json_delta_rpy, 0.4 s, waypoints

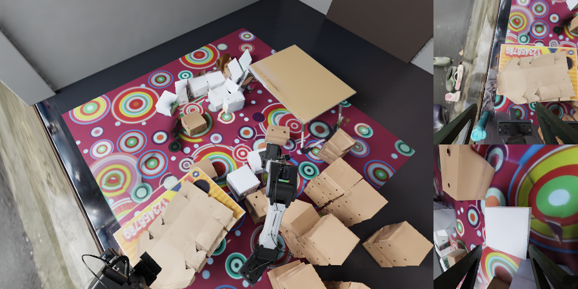R 274 -564 134, 28 -47 -84, -76 43 -49, 76. L 269 196 506, 47 2 -88, 2 -100 -2, 92. Camera 85 36 1260, 35 -37 -86, -72 -69 0

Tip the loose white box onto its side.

{"right": {"position": {"x": -14.4, "y": 2.5, "z": 0.7}, "rotation": {"roll": 3.9, "pitch": -11.4, "yaw": -11.7}}, "left": {"position": {"x": 0.1, "y": 0.0, "z": 0.1}}}
